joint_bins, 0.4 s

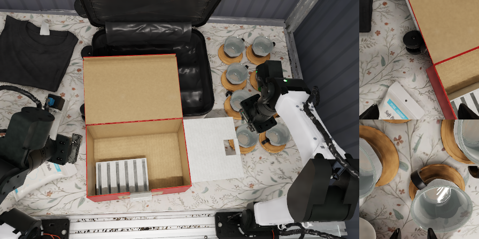R joints -1 92 68 -62 0 63, 291 -312 99, 6 0 -100, -90 -44 -5, 27. L joints -30 53 51 -53 -6 -11, 223 200 191, 55 -19 -82, -29 -96 3, 82. Camera 1 7 886, 35 -13 -93, -4 -99 12

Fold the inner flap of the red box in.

122 100 98 161 118 73 75 48 143 139 108 86 47 225
